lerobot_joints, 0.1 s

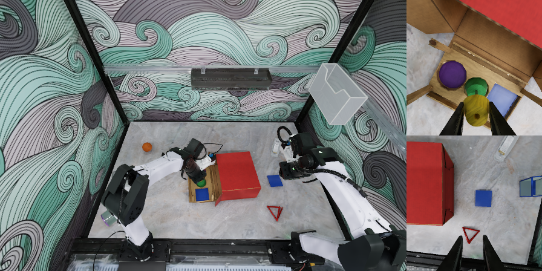R joints 8 71 67 -67 0 -1, 260 -269 201, 34 4 -94, 13 -99 0, 27. L joints -33 97 65 -39 6 21, 302 87 88, 21 -28 -94, -81 -59 -1, 34. Camera -122 68 884, 65 1 -76, 1 -100 0
{"right_j1.pos": 7.6, "right_j2.pos": 71.0, "right_j3.pos": 67.4, "right_j4.pos": -67.1, "right_j5.pos": 0.4, "right_j6.pos": -0.6, "right_grip.pos": 29, "left_j1.pos": -32.7, "left_j2.pos": 97.4, "left_j3.pos": 65.2, "left_j4.pos": -38.8, "left_j5.pos": 6.4, "left_j6.pos": 20.7, "left_grip.pos": 36}

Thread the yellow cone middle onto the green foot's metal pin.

{"right_j1.pos": 7.6, "right_j2.pos": 71.0, "right_j3.pos": 67.4, "right_j4.pos": -67.1, "right_j5.pos": 0.4, "right_j6.pos": -0.6, "right_grip.pos": 30, "left_j1.pos": -32.7, "left_j2.pos": 96.9, "left_j3.pos": 65.1, "left_j4.pos": -38.6, "left_j5.pos": 6.4, "left_j6.pos": 20.5, "left_grip.pos": 31}
